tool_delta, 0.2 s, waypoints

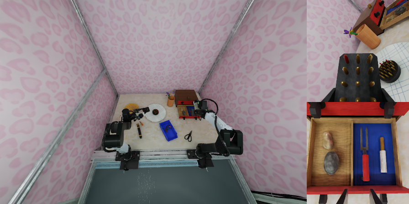R 403 756 501, 1 81 59, 100 -1 -1, 26. L -96 713 485, 81 12 58, 33 72 -61, 48. Camera 887, 0 77 64, 100 1 0

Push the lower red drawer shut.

R463442501500529505501 L500501500500501499488
